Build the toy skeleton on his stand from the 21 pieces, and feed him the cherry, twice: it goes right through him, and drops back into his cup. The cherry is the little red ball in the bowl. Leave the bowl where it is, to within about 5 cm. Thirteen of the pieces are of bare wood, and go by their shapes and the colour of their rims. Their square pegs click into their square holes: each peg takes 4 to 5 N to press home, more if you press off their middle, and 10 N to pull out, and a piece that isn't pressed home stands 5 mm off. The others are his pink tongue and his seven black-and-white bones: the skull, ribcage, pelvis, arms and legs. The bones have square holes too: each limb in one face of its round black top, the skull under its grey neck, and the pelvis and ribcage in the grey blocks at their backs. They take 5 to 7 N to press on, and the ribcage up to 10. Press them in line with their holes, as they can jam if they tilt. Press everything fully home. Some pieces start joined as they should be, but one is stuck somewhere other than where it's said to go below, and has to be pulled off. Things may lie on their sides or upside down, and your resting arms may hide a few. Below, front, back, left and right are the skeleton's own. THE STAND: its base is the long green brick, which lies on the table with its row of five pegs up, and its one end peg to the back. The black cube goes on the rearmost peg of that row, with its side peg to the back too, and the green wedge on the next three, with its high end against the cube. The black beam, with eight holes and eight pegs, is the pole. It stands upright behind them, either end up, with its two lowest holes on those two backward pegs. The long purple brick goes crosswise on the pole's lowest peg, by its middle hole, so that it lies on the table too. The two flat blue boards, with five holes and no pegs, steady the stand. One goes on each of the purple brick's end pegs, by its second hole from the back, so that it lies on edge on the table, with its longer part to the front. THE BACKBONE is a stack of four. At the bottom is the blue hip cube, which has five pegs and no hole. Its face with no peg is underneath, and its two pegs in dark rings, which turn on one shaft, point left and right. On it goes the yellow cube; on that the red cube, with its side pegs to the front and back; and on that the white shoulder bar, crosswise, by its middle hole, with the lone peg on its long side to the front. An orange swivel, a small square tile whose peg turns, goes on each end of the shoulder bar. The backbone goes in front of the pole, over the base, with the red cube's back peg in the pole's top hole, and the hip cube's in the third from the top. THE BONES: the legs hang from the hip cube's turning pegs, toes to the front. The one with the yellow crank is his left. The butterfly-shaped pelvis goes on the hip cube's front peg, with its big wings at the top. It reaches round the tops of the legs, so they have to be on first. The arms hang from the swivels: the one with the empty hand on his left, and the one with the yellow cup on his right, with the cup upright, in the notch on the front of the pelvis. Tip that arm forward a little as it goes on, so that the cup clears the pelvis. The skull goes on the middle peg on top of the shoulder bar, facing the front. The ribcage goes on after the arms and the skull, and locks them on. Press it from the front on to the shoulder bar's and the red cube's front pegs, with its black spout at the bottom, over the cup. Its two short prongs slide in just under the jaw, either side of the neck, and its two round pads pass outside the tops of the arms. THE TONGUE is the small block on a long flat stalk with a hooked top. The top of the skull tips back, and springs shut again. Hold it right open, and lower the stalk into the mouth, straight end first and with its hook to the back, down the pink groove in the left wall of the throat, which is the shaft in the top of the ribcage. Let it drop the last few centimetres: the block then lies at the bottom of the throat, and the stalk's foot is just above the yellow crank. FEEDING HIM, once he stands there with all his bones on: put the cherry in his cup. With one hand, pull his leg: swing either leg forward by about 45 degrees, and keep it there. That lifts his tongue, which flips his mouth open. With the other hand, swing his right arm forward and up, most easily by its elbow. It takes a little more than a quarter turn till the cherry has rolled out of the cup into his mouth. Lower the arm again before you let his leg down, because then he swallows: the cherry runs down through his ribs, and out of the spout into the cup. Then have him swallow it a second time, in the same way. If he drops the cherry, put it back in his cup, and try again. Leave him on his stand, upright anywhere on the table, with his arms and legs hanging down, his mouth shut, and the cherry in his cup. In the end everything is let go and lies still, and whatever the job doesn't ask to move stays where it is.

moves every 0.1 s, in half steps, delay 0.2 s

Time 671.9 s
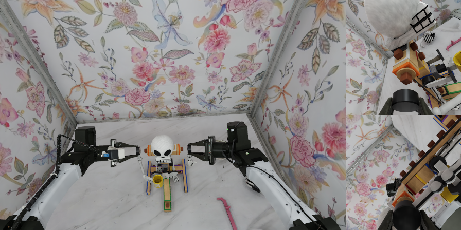C546 R513649346409532527502568427031 L466650347596519521506559420031

R498496498 L500494496
L500496496
L500496496
L500496496
L500496496
R498496498 L500496496
L500496496
L500496496
L500496496
